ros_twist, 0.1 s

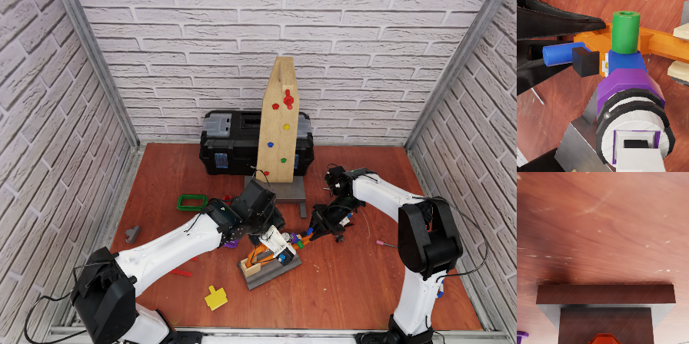R 291 -108 74, -27 54 -80, -89 -45 0, 16. L 269 1 175, 34 -57 -75, -36 66 -66, 20. Camera -116 65 887, 63 -1 -78, 1 -100 1

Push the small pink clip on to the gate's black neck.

right_twist: {linear: {x: 0.000, y: 0.000, z: 0.000}, angular: {x: 0.00, y: 0.00, z: 0.00}}
right_gripper: {position: 0.000}
left_twist: {linear: {x: 0.000, y: 0.000, z: 0.000}, angular: {x: 0.00, y: 0.00, z: 0.00}}
left_gripper: {position: 0.016}
